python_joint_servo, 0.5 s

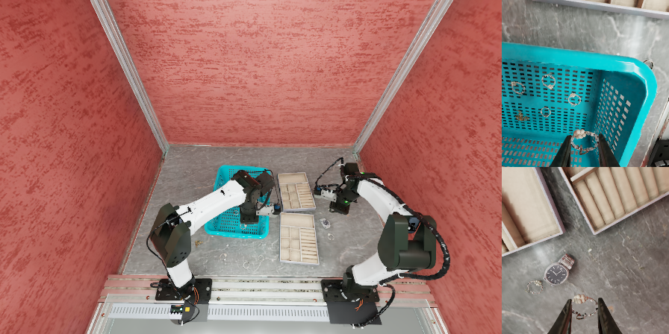R joints -1 91 66 -59 -8 -67, 295 -291 92, 10 12 -99, 91 -42 4, 26. L joints -48 99 86 -74 1 41, 222 64 137, 2 -4 -100, -100 -3 -2, 26. Camera -122 62 880, 63 0 -77, 1 -100 0
right.servo_j([-0.021, 1.585, 1.145, -1.034, -0.135, -1.164])
right.gripper.move(0.026)
left.servo_j([-0.840, 1.735, 1.507, -1.291, 0.009, 0.714])
left.gripper.move(0.026)

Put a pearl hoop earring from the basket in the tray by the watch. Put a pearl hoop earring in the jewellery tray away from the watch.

right.servo_j([0.144, 1.682, 1.231, -1.001, -0.218, -1.121])
right.gripper.move(0.022)
left.servo_j([-1.036, 1.880, 1.764, -1.439, -0.008, 0.391])
left.gripper.move(0.022)
